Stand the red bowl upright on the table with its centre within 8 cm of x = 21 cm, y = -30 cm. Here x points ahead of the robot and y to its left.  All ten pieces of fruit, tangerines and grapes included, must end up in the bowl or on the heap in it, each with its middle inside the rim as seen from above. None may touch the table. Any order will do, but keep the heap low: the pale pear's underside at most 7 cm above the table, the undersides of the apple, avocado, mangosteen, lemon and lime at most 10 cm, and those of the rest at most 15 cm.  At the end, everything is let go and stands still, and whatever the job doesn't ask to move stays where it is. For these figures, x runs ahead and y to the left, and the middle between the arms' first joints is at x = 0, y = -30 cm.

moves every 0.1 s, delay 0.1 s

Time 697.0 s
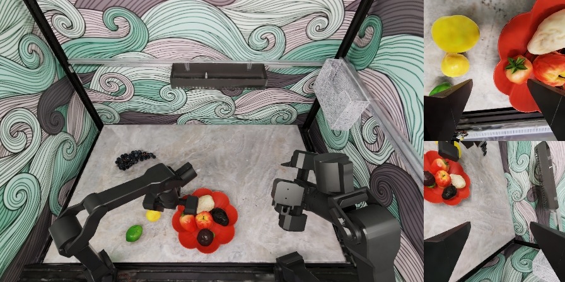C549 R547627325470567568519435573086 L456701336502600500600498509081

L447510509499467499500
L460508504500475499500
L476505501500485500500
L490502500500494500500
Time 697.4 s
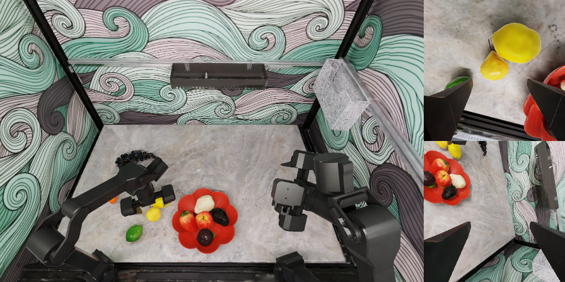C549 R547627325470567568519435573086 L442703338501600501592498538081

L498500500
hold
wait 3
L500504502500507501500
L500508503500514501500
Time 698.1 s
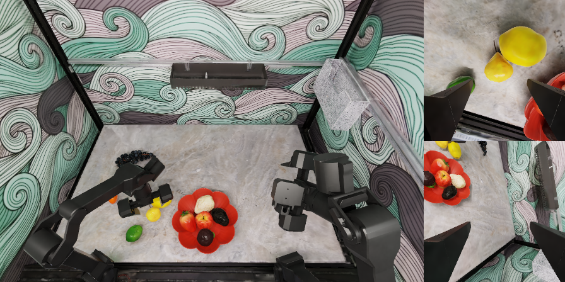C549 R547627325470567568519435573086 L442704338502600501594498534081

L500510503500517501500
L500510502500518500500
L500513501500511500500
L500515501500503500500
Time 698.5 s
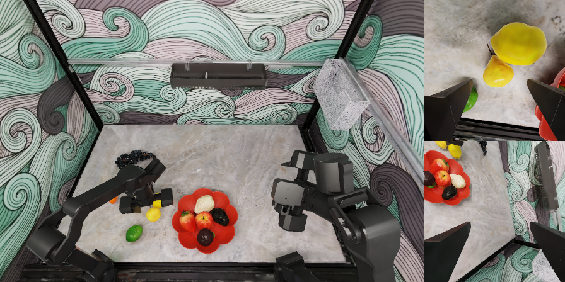C549 R547627325470567568519435573086 L442708339502600501599498515081

L501515500
L500515500
L500515500
L500516500
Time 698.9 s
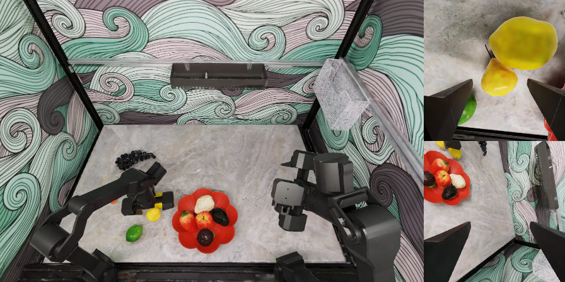C549 R547627325470567568519435573086 L442714339502600501599498517081

L501515500
L500508500500500500460
L500502500500501500460
L500500500500501500460
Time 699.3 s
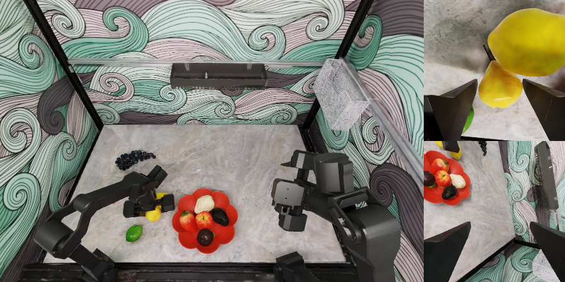C549 R547627325470567568519435573086 L442717339502600501599498516051

L500500500500500500460
L500500500500500500460
L500500500500500500460
L500501500499500500460
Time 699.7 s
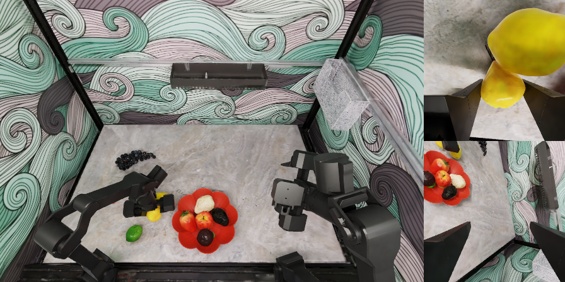C549 R547627325470567568519435573086 L442717339502600501599498516050

L500494500
L500488500
L500485499
L500485499
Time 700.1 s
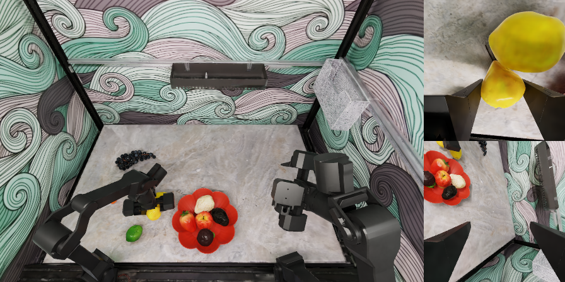C549 R547627325470567568519435573086 L442714339502600500599498516050

L500485500
L500486500
L500486500
L500486500
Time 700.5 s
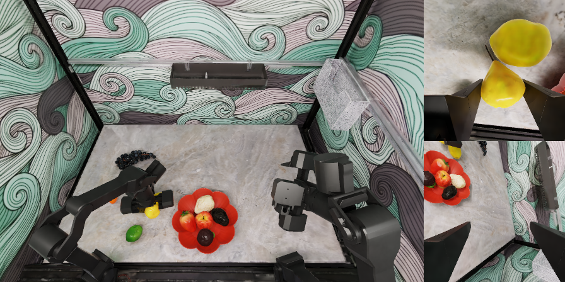C549 R547627325470567568519435573086 L442707339502600500599498516050

L499485500
L499485500
L500485500
L500486500
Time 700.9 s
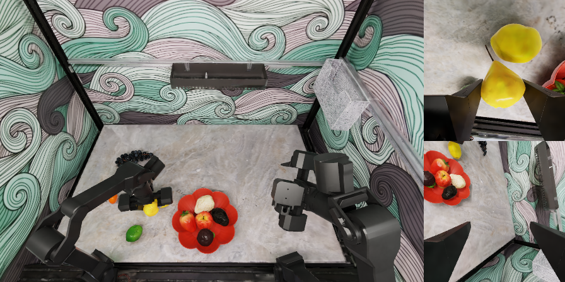C549 R547627325470567568519435573086 L442702339502600500599498516050

L500492500
L500498500
hold
hold
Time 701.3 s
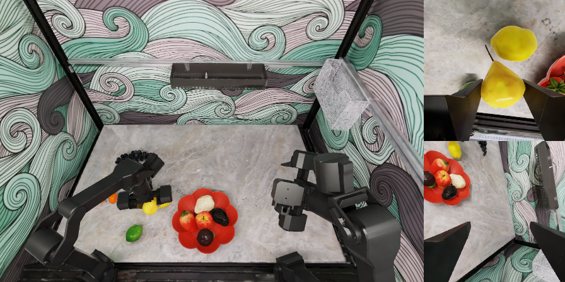C549 R547627325470567568519435573086 L442700339502600500599498516050

L503499501500502501490
L512496503501509501490
L526492507501519500490
L540490508500528500490
L552489506500534501490
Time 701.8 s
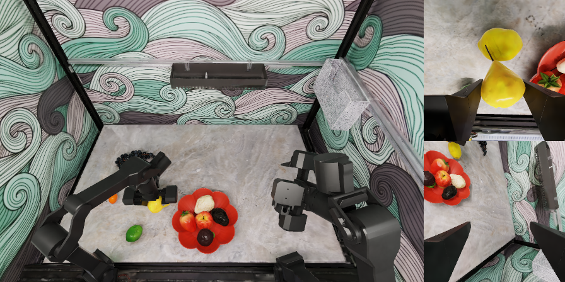C549 R547627325470567568519435573086 L454697342502600500599498487050

L562489502501540501490
L569491495501544501490
L572493487501546501490
L573495479501546501490
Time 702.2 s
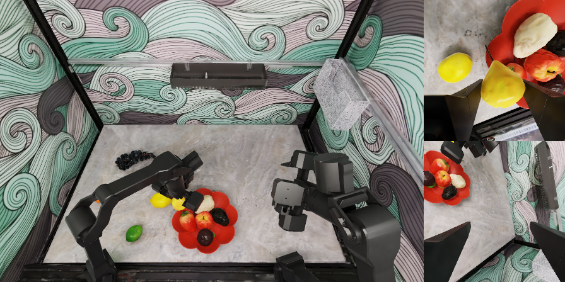C549 R547627325470567568519435573086 L478694340501600499579498439050

L570499472501545500490
L564501467501542500490
L555503465501538501490
L545504467501531501490
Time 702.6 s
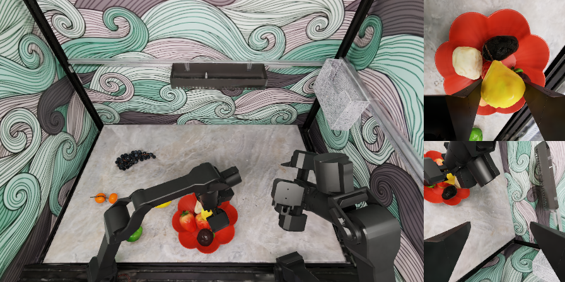C549 R547627325470567568519435573086 L506695326501600499526499403050

L532504473501523500490
L519503483500514500490
L507501494500506500490
hold
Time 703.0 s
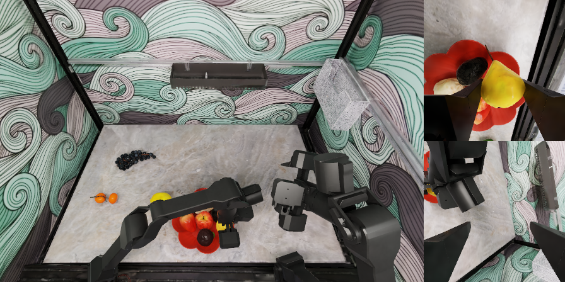C549 R547627325470567568519435573086 L513697320500600499509499400050

hold
hold
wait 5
L500506500
L501512500
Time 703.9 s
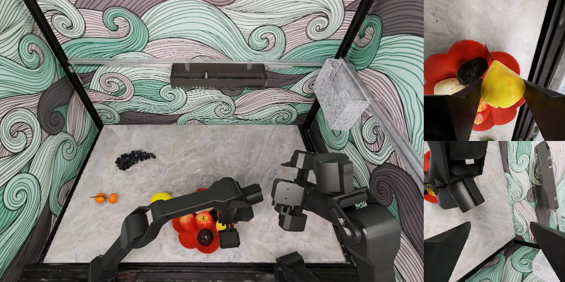C549 R547627325470567568519435573086 L513698321500600499509499400050

L500515500
L501515500
L501515500
L501515500
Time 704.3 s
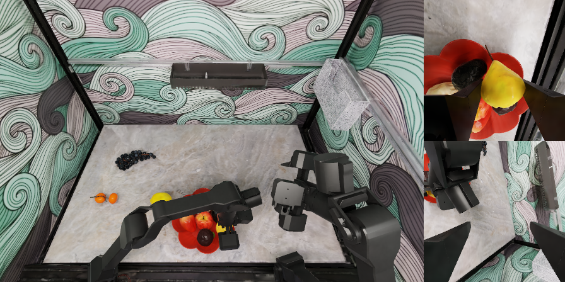C549 R547627325470567568519435573086 L513703321500600499509499400050

L500515501
L500510500
L500505501500500500519
L500501500500500500519
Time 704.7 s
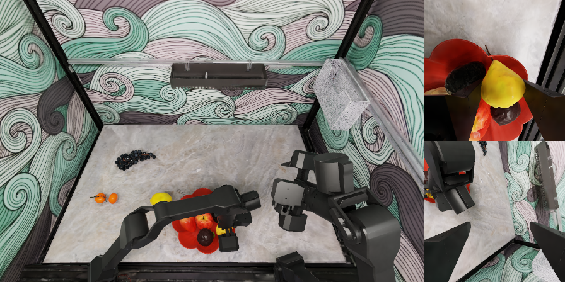C549 R547627325470567568519435573086 L513707321501600499509499400050

L500501500500500500518
hold
hold
hold
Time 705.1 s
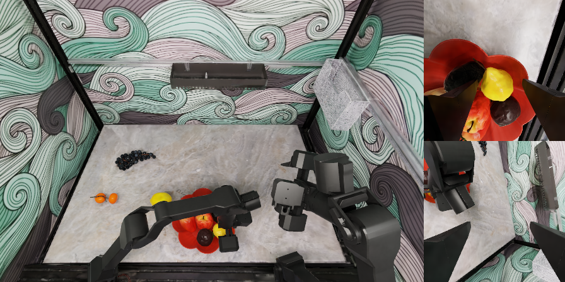C549 R547627325470567568519435573086 L513707321500600499509499400066

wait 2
L500494500
L499488500
L499485500
L500485500
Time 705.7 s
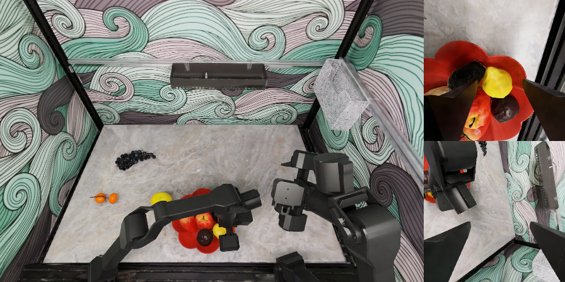C549 R547627325470567568519435573086 L513704321500600499509499400066

L500484499
L500484500
L500490500
L500491500500500500520
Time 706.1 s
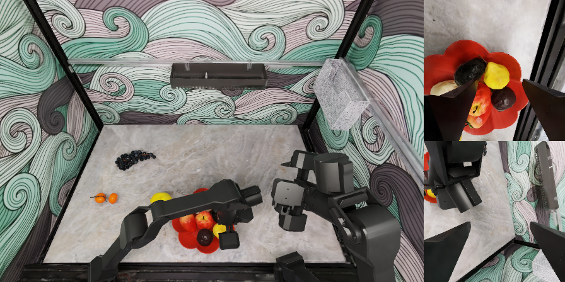C549 R547627325470567568519435573086 L513698321501600499509499400066

L500488500500500500520
L500492500500500500508
L500497500
hold
